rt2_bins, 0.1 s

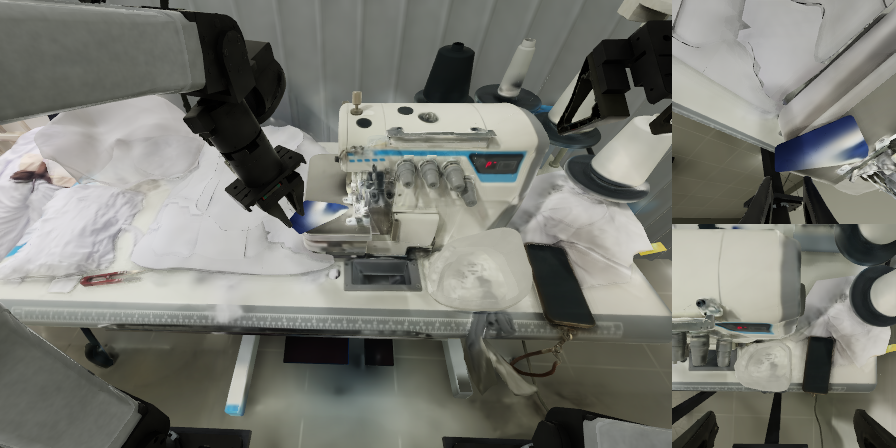R 274 -269 307, 47 1 -88, 1 -100 -1, 93. L 298 85 140, 2 -32 -95, 71 -67 24, 24. Camera -9 4 468, 66 3 -75, 3 -100 -2

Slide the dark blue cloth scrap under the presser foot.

0 128 128 128 128 128 128 0 129 127 129 124 117 129 190
